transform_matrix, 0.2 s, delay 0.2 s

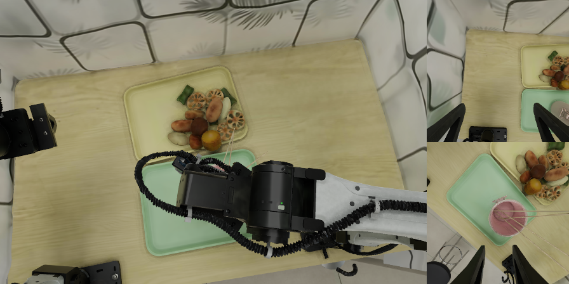R 115 -42 209, 20 17 -96, 71 -70 2, 38. L 279 270 298, 47 2 -88, 3 -100 0, 94. Camera 55 -13 792, 27 -5 -96, -19 -98 0
right matrix: 0.674 0.711 0.201 0.115 0.690 -0.703 0.173 -0.042 0.264 0.022 -0.964 0.209; gripper: 0.038
left matrix: 0.884 0.034 0.466 0.279 0.028 -0.999 0.020 0.270 0.466 -0.004 -0.885 0.298; gripper: 0.094

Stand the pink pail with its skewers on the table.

right matrix: 0.625 0.765 0.155 0.106 0.745 -0.644 0.174 -0.026 0.233 0.007 -0.972 0.175; gripper: 0.034
